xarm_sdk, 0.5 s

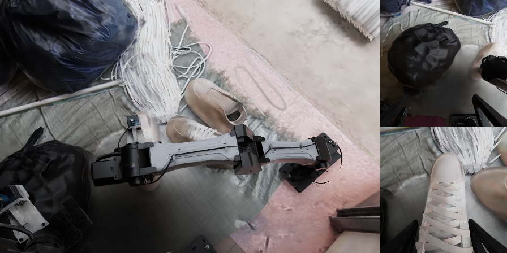R 327 149 103, 44 -18 -88, -48 -88 -6, 79. L 258 373 322, 51 3 -86, -2 -100 -5, 95. Camera 88 157 933, 24 -19 -95, -62 -78 0
right.set_servo_cartesian([326.7, 149.3, 102.9, -176.1, -28.0, -30.4])
right.set_gripper_position(709)
left.set_servo_cartesian([257.8, 373.1, 321.7, -176.8, -30.7, -3.0])
left.set_gripper_position(850)

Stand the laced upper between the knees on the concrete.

right.set_servo_cartesian([326.1, 147.5, 94.6, -177.8, -27.8, -29.6])
right.set_gripper_position(595)
left.set_servo_cartesian([257.8, 373.1, 321.7, -176.9, -30.8, -3.0])
